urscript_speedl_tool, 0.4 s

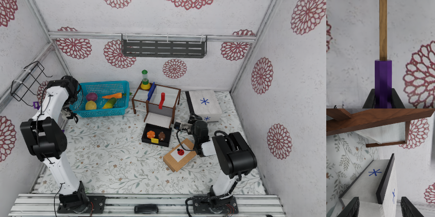R 175 776 575, -12 28 95, 12 -95 29, 54. L -572 626 500, -90 42 -11, 12 1 -99, 17. Camera 881, 1 77 64, 100 -2 0

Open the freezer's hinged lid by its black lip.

speedl(in_tool([0.000, -0.002, 0.001, 0.00, 0.00, 0.00]), a=5) # right
rq_move(107) # right
speedl(in_tool([-0.014, -0.007, 0.037, 0.01, 0.00, 0.00]), a=5) # left
rq_move(243) # left
